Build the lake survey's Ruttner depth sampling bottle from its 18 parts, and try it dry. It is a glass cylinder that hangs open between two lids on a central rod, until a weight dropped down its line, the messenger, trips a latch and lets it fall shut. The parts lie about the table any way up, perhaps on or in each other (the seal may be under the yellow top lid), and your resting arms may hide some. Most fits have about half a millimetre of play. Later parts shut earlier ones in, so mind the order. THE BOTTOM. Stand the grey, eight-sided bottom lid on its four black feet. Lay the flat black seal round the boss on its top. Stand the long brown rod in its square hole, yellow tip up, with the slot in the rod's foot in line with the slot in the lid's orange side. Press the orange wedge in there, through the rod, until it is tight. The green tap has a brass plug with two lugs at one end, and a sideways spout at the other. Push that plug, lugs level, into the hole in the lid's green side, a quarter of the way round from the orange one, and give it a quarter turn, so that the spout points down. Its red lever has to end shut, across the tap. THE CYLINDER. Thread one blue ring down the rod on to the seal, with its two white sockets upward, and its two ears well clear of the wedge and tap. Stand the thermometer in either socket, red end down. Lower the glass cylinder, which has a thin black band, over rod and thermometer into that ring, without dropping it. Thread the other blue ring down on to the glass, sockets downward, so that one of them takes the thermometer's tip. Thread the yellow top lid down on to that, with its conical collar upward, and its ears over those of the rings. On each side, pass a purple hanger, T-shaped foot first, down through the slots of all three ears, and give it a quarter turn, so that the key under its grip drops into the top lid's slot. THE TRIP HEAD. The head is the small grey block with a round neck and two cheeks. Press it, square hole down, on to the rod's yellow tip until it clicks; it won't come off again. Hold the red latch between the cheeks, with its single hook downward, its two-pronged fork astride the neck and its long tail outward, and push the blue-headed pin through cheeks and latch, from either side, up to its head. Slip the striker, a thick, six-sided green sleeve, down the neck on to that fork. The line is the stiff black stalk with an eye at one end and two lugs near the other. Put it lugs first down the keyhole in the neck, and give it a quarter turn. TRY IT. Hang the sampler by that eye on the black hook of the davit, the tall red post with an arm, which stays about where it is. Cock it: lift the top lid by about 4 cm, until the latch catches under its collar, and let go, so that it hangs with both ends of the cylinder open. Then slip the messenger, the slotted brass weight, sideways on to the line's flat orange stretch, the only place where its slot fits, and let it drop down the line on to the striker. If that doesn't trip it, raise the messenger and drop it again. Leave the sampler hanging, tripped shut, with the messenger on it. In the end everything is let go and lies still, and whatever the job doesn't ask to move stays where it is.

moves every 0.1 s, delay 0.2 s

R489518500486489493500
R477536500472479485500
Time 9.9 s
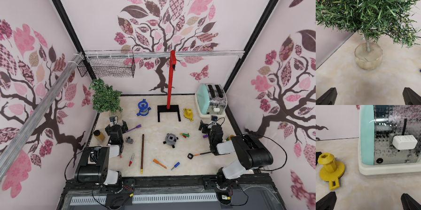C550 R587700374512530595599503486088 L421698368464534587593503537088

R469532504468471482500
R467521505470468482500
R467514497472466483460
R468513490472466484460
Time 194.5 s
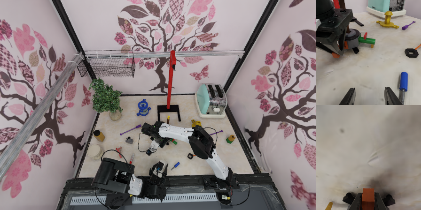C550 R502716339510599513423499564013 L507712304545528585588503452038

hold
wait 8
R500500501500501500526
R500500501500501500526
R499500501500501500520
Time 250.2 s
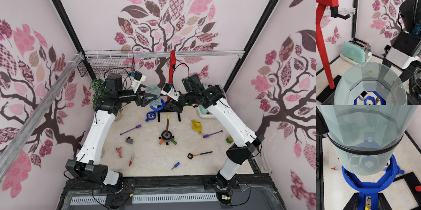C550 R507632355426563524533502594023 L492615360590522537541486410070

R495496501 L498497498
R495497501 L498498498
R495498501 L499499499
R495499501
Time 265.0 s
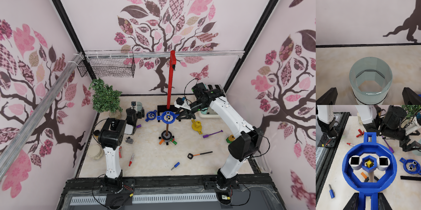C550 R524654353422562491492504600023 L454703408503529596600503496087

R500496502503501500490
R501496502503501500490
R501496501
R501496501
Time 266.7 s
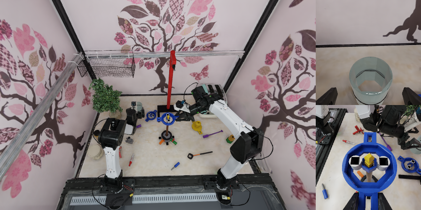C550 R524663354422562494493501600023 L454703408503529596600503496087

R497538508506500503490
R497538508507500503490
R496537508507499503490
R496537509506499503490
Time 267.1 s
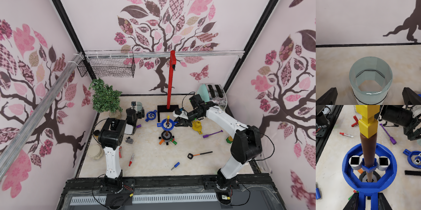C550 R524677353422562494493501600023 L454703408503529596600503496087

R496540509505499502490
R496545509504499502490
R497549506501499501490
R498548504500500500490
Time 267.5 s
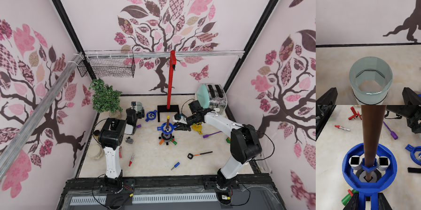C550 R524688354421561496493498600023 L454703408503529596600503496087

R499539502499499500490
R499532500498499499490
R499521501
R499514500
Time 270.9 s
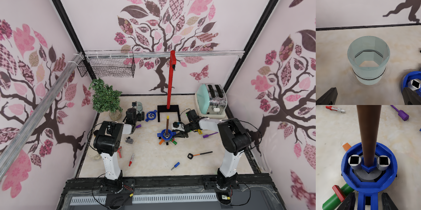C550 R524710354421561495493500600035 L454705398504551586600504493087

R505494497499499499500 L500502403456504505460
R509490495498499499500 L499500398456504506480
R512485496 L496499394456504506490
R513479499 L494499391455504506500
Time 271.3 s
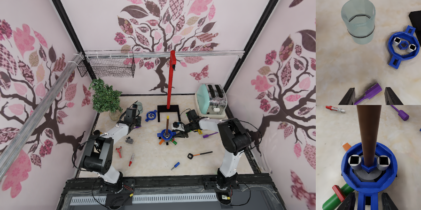C550 R524710353421561494493501600035 L456701374505577564599504486034

R513472503 L491499392455503506500
R512469504504499502500 L489498394456503506500
R510469505504499503500 L490504405460503506500
R510470505504499503500 L491508416464503506500
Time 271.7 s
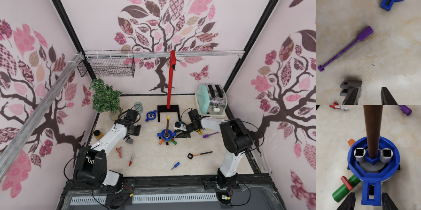C550 R528708352423563492494504600035 L457700347504595530598503480029

R506475504504499503500 L492515432471503505500
R503480502504499503500 L490522442475502505500
R500483500503498503500 L489523450479501505500
R499485500503498502500 L491518459482500504500
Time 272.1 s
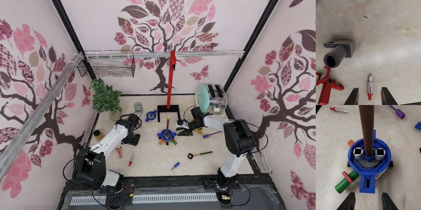C550 R531704354422563494494503600035 L456703327500600501597500475029

R500485501503499502500 L494508472488500503500
R499485502503499502500 L495502480491500502500
R499486502503499503500 L496498484493500502500
R499490502502499502500 L496497484494499502500
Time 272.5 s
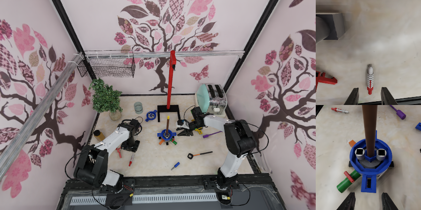C550 R531703353422563493493502600035 L454709319497599489597500474029

R500495501 L495497484494500502500
L495497485494499502500
L495497486494499501500
L496497489496499501500
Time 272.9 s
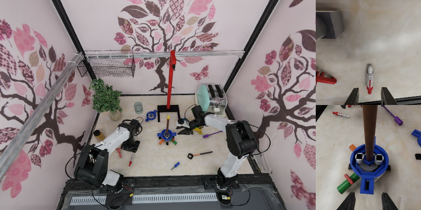C550 R531700354421561494492500600035 L454709318497599488597500474029

L497497492
L498498496
L499498499
hold
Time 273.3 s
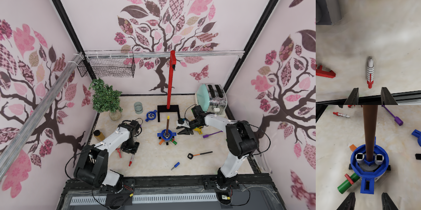C550 R531700354421561494492500600035 L453708315496599483597500474029

hold
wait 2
L502507505502500499500
L504514508504501498500
L504522507503501498500
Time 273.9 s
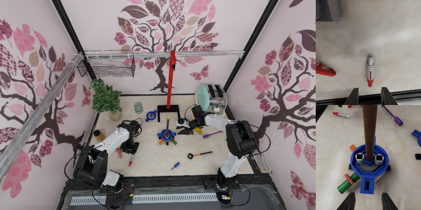C550 R531700354421561494492500600035 L453708315496598483597500475029

L504527507503501498500
L502527505502500499500
L501526503501500500500
L501520503501500500500
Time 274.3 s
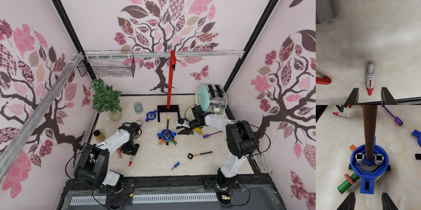C550 R531700354421561494492500600035 L453714314496599484597499475029

L501516502500500500500
L501511503
L502507503
L502505504
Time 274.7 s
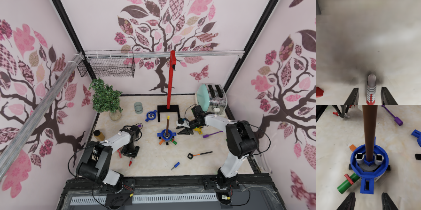C550 R531700354421561494492500600035 L453719313496598482597499475029

L502504503
L501504503
L501504502
L501503502
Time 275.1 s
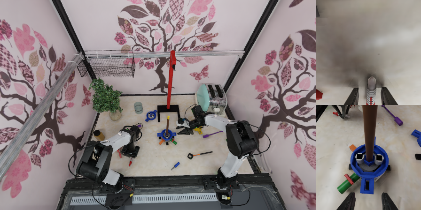C550 R531700354421561494492500600035 L453720313496598483597499475029

L501502501
hold
hold
hold
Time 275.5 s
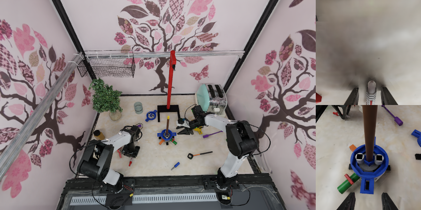C550 R531700354421561494492500600035 L453721314496598483597499475029

L500500499500501500471
L500500499500501500470
L500500500500501500489
L500500500500500500490
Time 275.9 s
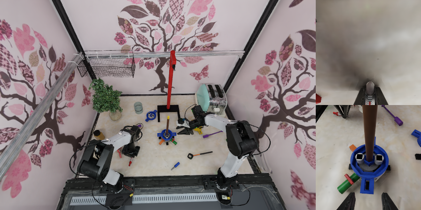C550 R531700354421561494492500600035 L453721314496599483597499475011

L500500500500500500490
L500500500500500500490
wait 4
R506495482499498504500 L498492498499500501490
R511488465498495509500 L497485497
R516486454498495510500 L501483511507502500490
R517482452499496511500 L507482529516504498490
R513485460499497509500 L513481540524508498490
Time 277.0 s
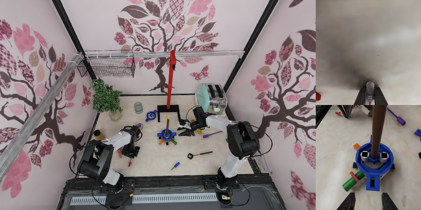C550 R533700350419559492492501600035 L453720313496598482597499475011

R510489467499498507500 L515480545529511498490
R505494477498499505500 L522473552536512497490
R502496483498499504500 L526467558542512496490
R500496488498499503500 L532462557545511494490
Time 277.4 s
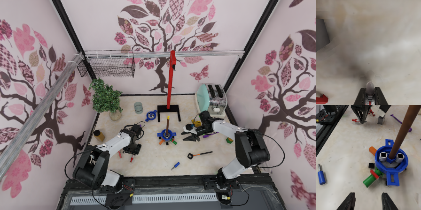C550 R538696341416553492490500600035 L457716320498600501595502468011

R500496490 L536457557547510493490
R500497490 L544448556548506489490
R500497490 L550440555549503485490
R500497492 L558432548549500479490
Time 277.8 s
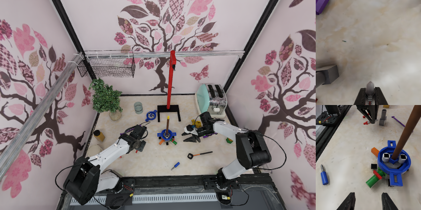C550 R538696339415551491490500599035 L468708335509590543589512456011

R500497495 L563426541549498473490
R500499497 L566421530547498467490
L566417523545497463490
L559430517539497464490
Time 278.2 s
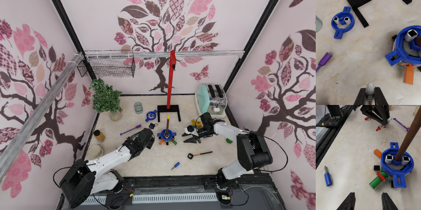C550 R538695338414550490489501599035 L485698343524568569587516454011

L551443513534497467490
L535462511526496474490
L526472509522496478490
L518473508518496481490
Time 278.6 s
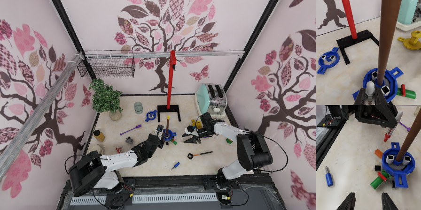C550 R538695337414550490489502599035 L504690345540537584588509453011

L514475506516496484490
L509477505513497486490
L505482504511497489490
L501489504508497492490
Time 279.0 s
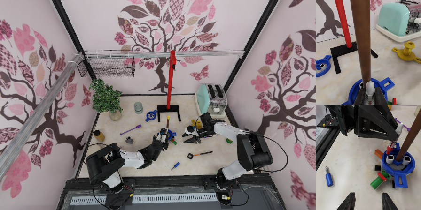C550 R538695337414550490489502599035 L511692346543524587589505455011

L500493503506497494490
L499492503505498496490
L499492503504498497490
L499492502503498497490
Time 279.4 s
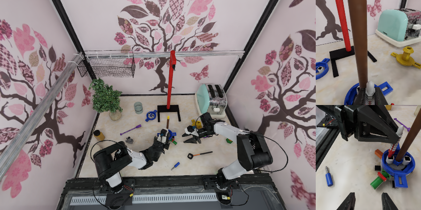C550 R538695337414550490489502599035 L513692347543518589590503456011

L499492502503498497490
L499492502503498498490
L499492502503499498490
L499492502503499498490
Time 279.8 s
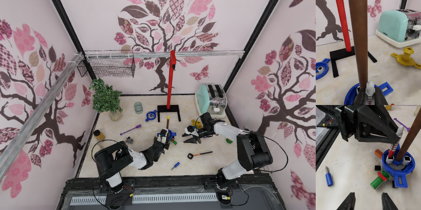C550 R538695337414550490489502599035 L513692347543517589590503456011

L499493502502499498490
L499494502
L499496501
L500497501
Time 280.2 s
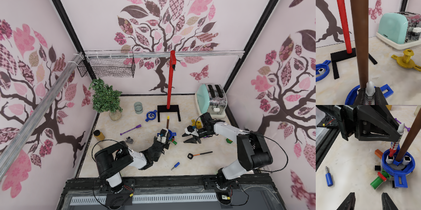C550 R538695337414550490489502599035 L512691347542515589590503457011

L500497501
L500497501
L500498501
L501498500
L501498500
L501498500
L500498501
L500498500
L501498500
L501498500
L501498500
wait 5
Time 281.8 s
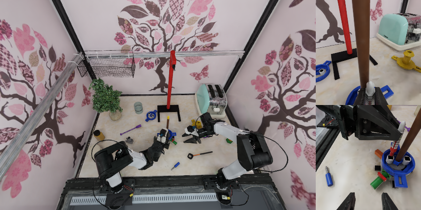C550 R538695337414550490489502599035 L512690347542515590590503457011

L501502500500502499490
L501504500500503498490
L501505500499503498490
L500506499
L499509499
L499509499
L499509499
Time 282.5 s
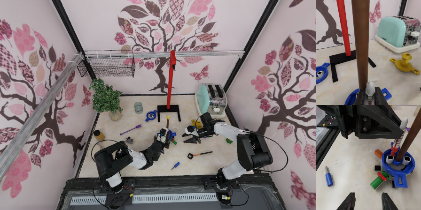C550 R538695337414550490489501599035 L513689347544513589590501456011

L499509499
L499509499
L498508499
L498506499
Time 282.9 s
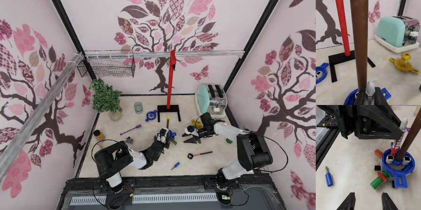C550 R538695337414550490489501599035 L513689347544513589589501455011

L499502500
hold
hold
hold
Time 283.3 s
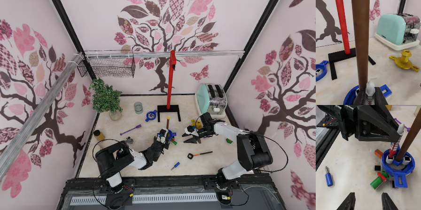C550 R538695337414550490489501599035 L513691347545514588589501455011

L500503500
L500506500
L499509500500500501490
L499506500
L500502499
hold
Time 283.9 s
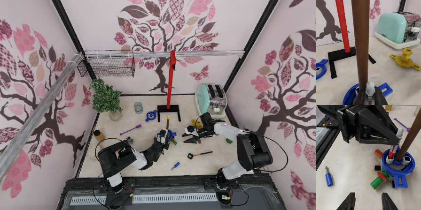C550 R538695337414550490489501599035 L513693347545515588589501455011

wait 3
L499502500
L500505500
L500507500
L500507500
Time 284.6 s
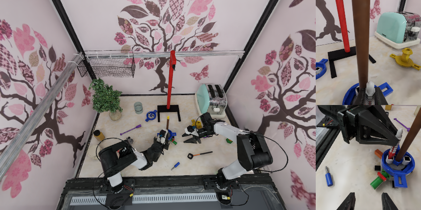C550 R538695337414550490489501599035 L513694347545515588589501455011

L500503500
hold
hold
hold
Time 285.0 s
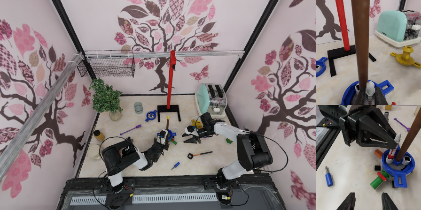C550 R538695337414550490489501599035 L513696347545515588589501455011

hold
hold
L500501500500500501526
L500501500501500501526
L500501500501500501519
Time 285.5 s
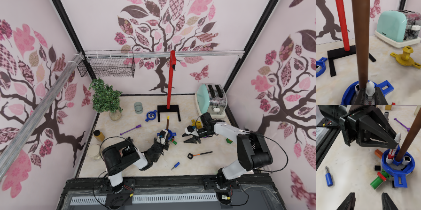C550 R538695337414550490489501599035 L513696347545514588589501455014

hold
hold
hold
hold
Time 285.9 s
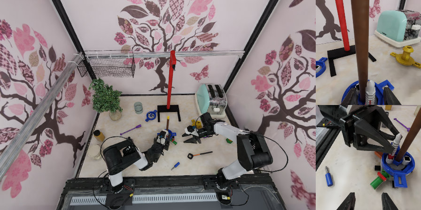C550 R538695337414550490489501599035 L513696347545514588589502455035

hold
L491500492498498502500
L482501483496496505500
L468491483496490505540
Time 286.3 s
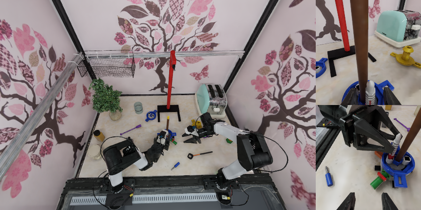C550 R538695337414550490489501599035 L512696347545515588589503455035

L460480487498485505540
L452470510500476499534
L447468527501471496513
L449483547500468497507
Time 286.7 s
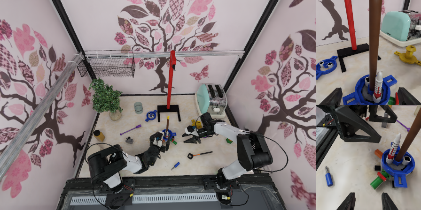C550 R538695337414550490489501599035 L505690342538515591592504461077

L453490560499466498500
L457501562499469499500
L459509559499472500500
L457518560499473501500
